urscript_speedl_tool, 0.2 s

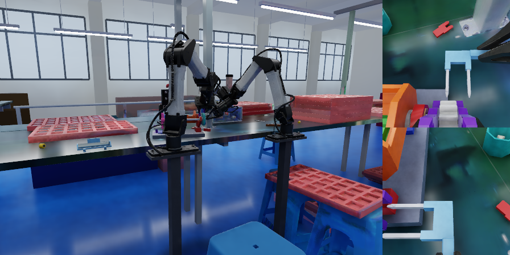R 98 208 1438, -82 56 -13, -13 4 99, 8. L 60 154 1343, -13 70 70, 99 1 17, 35. Camera 288, 0 18 98, 100 0 0

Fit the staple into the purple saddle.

speedl(in_tool([-0.002, -0.010, 0.000, 0.00, -0.02, 0.00]), a=5) # right
rq_move(255) # right
speedl(in_tool([0.000, 0.000, 0.000, 0.00, 0.00, 0.00]), a=5) # left
rq_move(255) # left
